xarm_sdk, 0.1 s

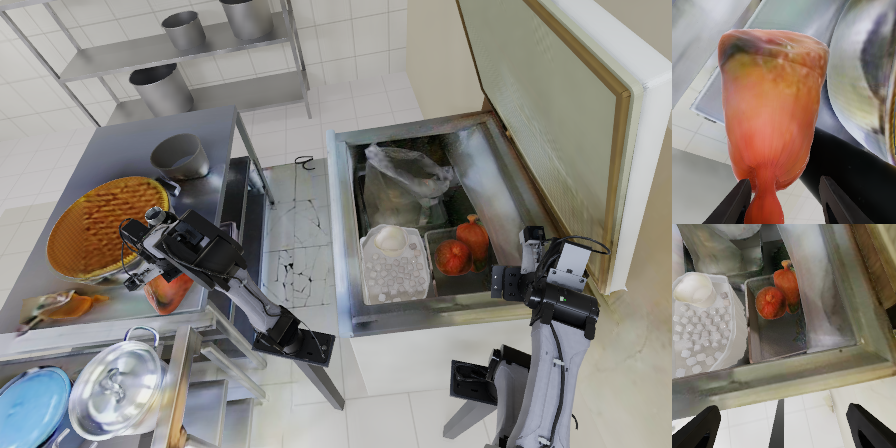R 193 -253 529, 63 8 -77, 12 -99 0, 92. L 118 656 430, 15 47 -87, 49 73 47, 51. Camera -220 -49 1243, 55 25 -80, 24 -96 -14
right.set_servo_cartesian([193.0, -253.1, 528.6, -179.7, -39.4, 6.6])
right.set_gripper_position(850)
left.set_servo_cartesian([117.7, 655.8, 429.9, 151.4, -6.9, 149.9])
left.set_gripper_position(469)

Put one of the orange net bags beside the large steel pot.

right.set_servo_cartesian([193.2, -253.2, 528.6, -179.7, -39.4, 6.7])
left.set_servo_cartesian([107.7, 625.6, 433.0, 156.2, -5.7, 149.8])
left.set_gripper_position(463)
